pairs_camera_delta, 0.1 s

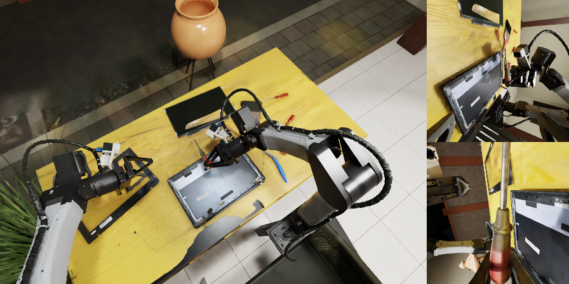R -16 73 707, -84 51 16, 34 27 90, 22. L -202 81 643, 76 -25 61, 42 -53 -74, 93. Camera 792, 0 -41 -91

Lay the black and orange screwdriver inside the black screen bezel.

R: position x=-69 y=-3 z=-43 rotation rx=-3.8 ry=-9.1 rz=+5.8 grip=-22 | L: position x=+30 y=-18 z=+21 rotation rx=+1.1 ry=+10.4 rz=-1.3
